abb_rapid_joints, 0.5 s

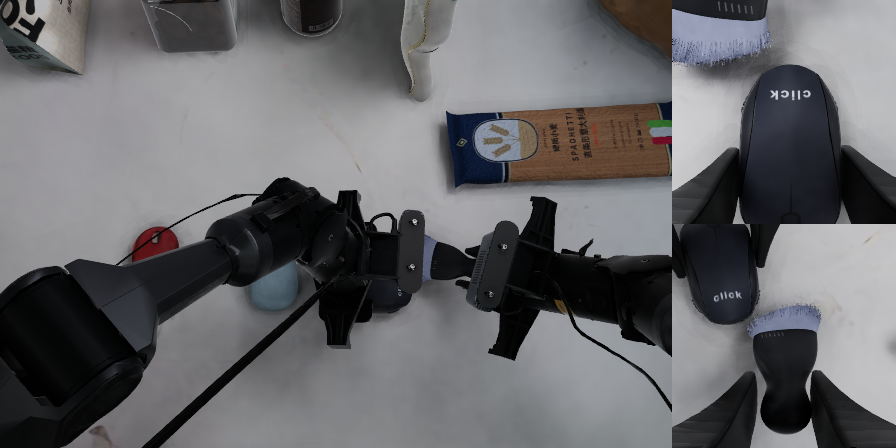R joints 7 96 -29 -95 -31 32, 271 -150 60, 30 56 -77, 95 -26 18, 28. L joints -48 121 -74 -18 39 60, 260 -32 24, -2 -27 -96, -100 5 0, 53. Camera 20 -10 987, 31 1 -95, 3 -100 0
T_ROB_R: MoveAbsJ [6.7,96.3,-29.4,-94.7,-31.2,32.2], vmax, fine, tool0;
T_ROB_R: g_MoveTo 27.8;
T_ROB_L: MoveAbsJ [-48.4,120.5,-73.9,-18.2,39.2,60.2], vmax, fine, tool0;
T_ROB_L: g_MoveTo 53.4;

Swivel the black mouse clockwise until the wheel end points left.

T_ROB_R: MoveAbsJ [7.6,74.8,-11.6,-99.3,-32.2,39.3], vmax, fine, tool0;
T_ROB_R: g_MoveTo 0.0;
T_ROB_L: MoveAbsJ [-45.5,126.2,-85.9,-19.2,55.3,96.2], vmax, fine, tool0;
T_ROB_L: g_MoveTo 68.4;
